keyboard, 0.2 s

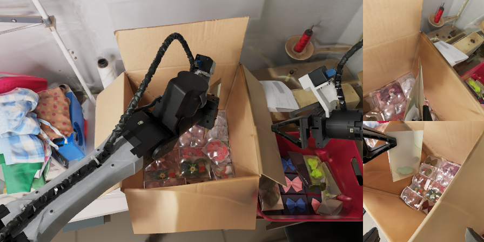R 230 499 255, -69 61 37, 69 43 58, 89. L 65 514 328, 50 53 68, 86 -20 -48, 3. Camera 965, -1 89 46, 100 1 0

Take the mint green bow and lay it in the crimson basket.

R> a34 r10 w13 i4 q3 j3 L> d6 r17 s2 k1 q1 l5 x3
